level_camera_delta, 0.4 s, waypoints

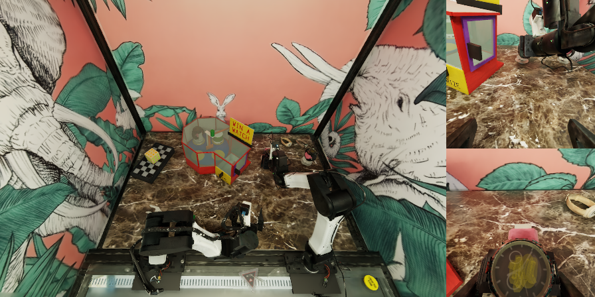R 265 792 614, 0 45 90, 100 1 -1, 68. L 120 749 301, 36 17 92, 93 -15 -34, 91. Camera 874, 1 76 65, 100 -1 0

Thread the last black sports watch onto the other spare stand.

R501514511496499500490 L500500500500500500501
